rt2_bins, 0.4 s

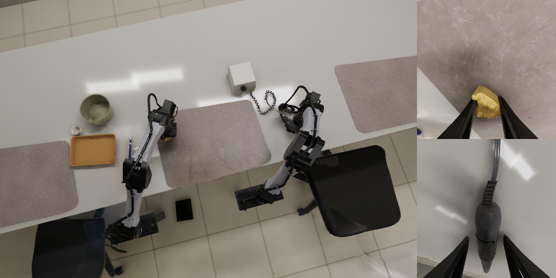R 297 -564 16, -2 2 -100, 52 -86 -3, 56. L 410 56 18, -2 0 -100, -25 -97 0, 38. Camera 74 -56 1243, 21 -6 -98, -25 -97 1

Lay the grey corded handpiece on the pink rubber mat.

0 129 128 129 126 127 128 140 128 128 134 128 128 128 84
